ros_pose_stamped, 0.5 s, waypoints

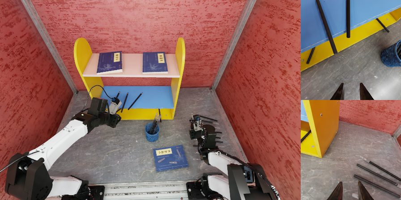R 327 -295 115, 93 5 -37, 14 -97 21, 23. L 338 149 182, 54 -39 -75, -51 -86 8, 23. Camera -125 -22 855, 66 -2 -75, -3 -100 0
right_pose: {position: {x: 0.3271, y: -0.2955, z: 0.1149}, orientation: {x: 0.820, y: 0.118, z: 0.558, w: 0.048}}
right_gripper: {position: 0.0231}
left_pose: {position: {x: 0.3377, y: 0.1485, z: 0.1824}, orientation: {x: 0.905, y: -0.236, z: 0.329, w: 0.129}}
left_gripper: {position: 0.0232}

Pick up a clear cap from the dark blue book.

right_pose: {position: {x: 0.2974, y: -0.2578, z: 0.1044}, orientation: {x: 0.827, y: 0.283, z: 0.484, w: 0.036}}
left_pose: {position: {x: 0.4032, y: 0.1145, z: 0.1991}, orientation: {x: 0.883, y: -0.235, z: 0.393, w: 0.105}}
left_gripper: {position: 0.0225}
